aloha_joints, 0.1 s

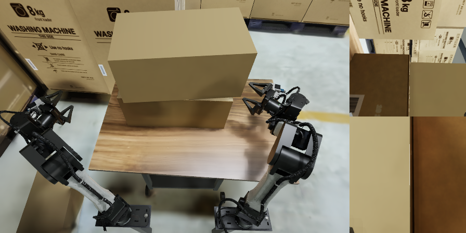R joints -26 108 57 50 -74 90, 451 -274 223, 67 74 0, -1 1 -100, 94. L joints 53 114 66 45 74 -89, 405 496 220, 93 -36 -1, 2 1 100, 94. Camera -117 5 891, 55 3 -83, 3 -100 -2
[0.924, 1.987, 1.155, 0.794, 1.295, -1.553, 1.00, -0.458, 1.884, 0.998, 0.873, -1.292, 1.570, 1.00]

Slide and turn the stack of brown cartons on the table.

[0.924, 1.987, 1.156, 0.794, 1.295, -1.553, 1.00, -0.421, 1.885, 1.010, 0.841, -1.313, 1.554, 1.00]
